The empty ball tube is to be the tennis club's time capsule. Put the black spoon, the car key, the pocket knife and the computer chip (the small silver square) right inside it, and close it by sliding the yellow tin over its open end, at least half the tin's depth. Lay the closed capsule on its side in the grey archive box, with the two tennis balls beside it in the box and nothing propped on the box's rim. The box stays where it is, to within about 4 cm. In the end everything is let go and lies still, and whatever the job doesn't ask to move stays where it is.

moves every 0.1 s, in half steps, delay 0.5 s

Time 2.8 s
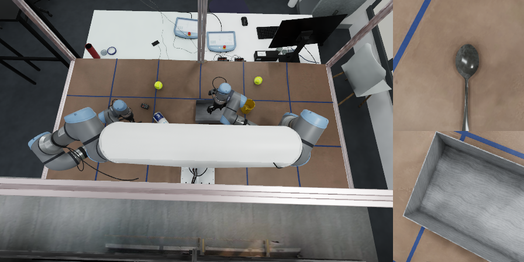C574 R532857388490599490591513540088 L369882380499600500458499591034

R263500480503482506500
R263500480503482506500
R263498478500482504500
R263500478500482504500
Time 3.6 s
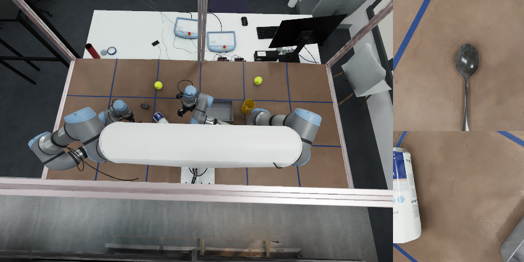C574 R476858384488599490583516553088 L369882380499600500458499591034

R404574482500494502500
R443558487
R467540491
R483522493
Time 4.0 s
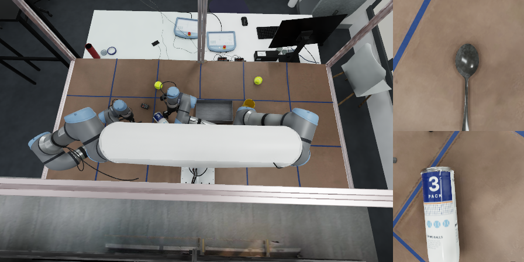C574 R449859382488599489579517559088 L370882380499600500458499591034

R490510495
R494502497
R496498498
R498496498
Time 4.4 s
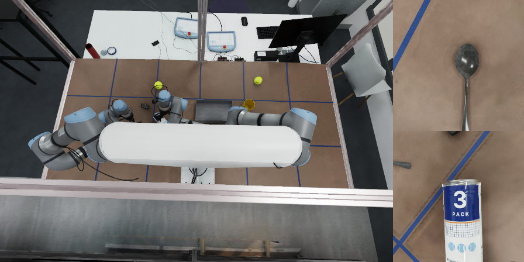C574 R436867380487598488577517561088 L370882380499600500458499591034

hold
hold
hold
hold
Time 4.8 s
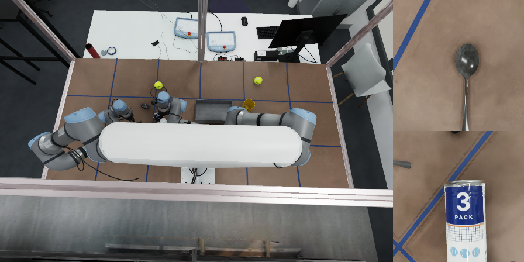C574 R434870379487598488577517561088 L370882380499600500458499591034

hold
hold
R502504502
R502504502
R502504502
